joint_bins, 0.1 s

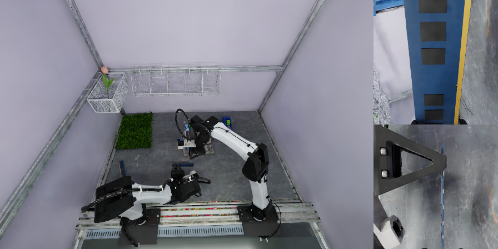R joints 41 120 115 -80 -31 -51, 256 37 167, -28 44 -85, 96 13 -25, 25. L joints -73 82 31 -13 -70 38, 222 123 106, 94 13 -32, -34 14 -93, 29. Camera -110 73 889, 63 -2 -77, -3 -100 0

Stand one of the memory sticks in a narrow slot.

128 128 128 128 128 128 67 128 128 128 128 129 129 0
